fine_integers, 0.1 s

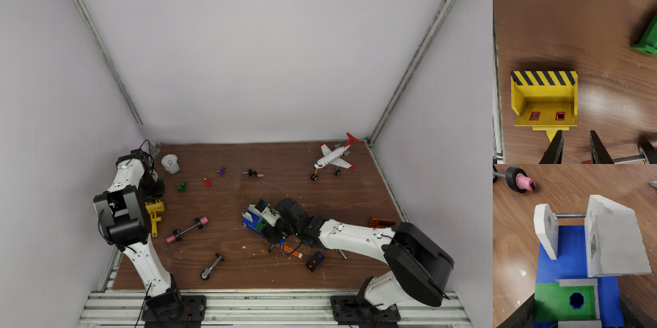R 258 1 78, 40 57 -71, 82 -58 -1, 72. L 367 433 80, 1 0 -100, 27 -96 0, 27. Camera -110 37 879, 64 3 -77, 1 -100 -4
25770,143,7803,-23282,-12029,-9472,7219,36667,43252,7992,-31108,-4315,-228,2668

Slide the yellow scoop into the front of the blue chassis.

25777,150,7816,-23279,-12028,-9476,6100,36649,43179,7755,-31118,-4252,-182,2624
